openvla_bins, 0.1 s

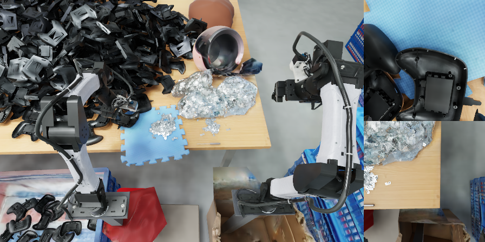R 357 -82 747, -4 10 99, 100 1 4, 92. L -260 -47 972, 28 42 86, -27 90 -35, 84. Camera 886, 1 -55 -84

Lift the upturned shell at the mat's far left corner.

128 128 128 128 128 128 255 128 132 133 123 128 128 233
